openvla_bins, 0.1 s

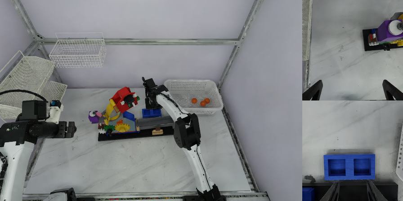R 13 41 1028, -5 32 95, 99 -9 8, 43. L -379 125 706, -1 16 99, 100 0 1, 93. Camera 891, 1 -65 -76

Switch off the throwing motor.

128 130 130 128 128 128 118 128 128 128 128 128 128 255
